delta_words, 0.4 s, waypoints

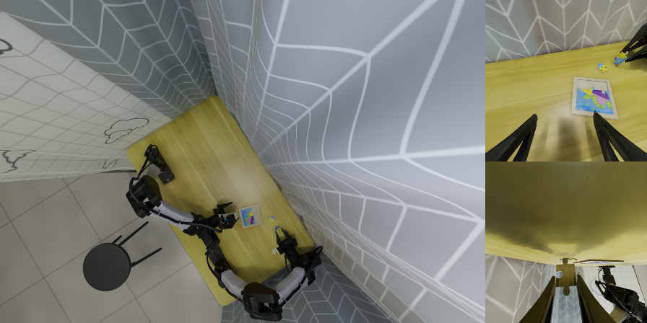R 190 1035 -325, -34 73 60, -87 0 -49, 28. L -46 992 -209, 78 55 30, 35 1 -94, 77. Camera 1078, 0 100 4, 100 0 0

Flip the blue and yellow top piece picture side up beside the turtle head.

R down 3 tipaway 0 open 33 L right 0
